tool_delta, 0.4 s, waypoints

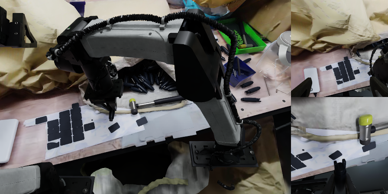R -105 457 259, 12 98 -15, 99 -12 0, 17. L -306 246 307, -1 87 49, 100 0 2, 94. Camera 553, 0 84 55, 100 -1 0

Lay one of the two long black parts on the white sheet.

R475462526501497501483 L500500500
